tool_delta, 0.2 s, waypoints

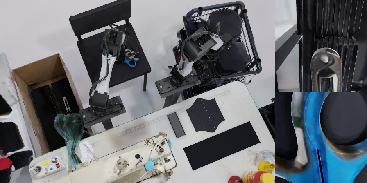R -97 1989 807, 6 99 -12, -15 -11 -98, 32. L 362 1737 700, -8 100 5, 96 6 25, 21. Camera 2189, 0 96 29, 100 0 0

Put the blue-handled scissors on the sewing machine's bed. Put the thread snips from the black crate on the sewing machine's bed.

R513504410501499506468 L475497423492517536479
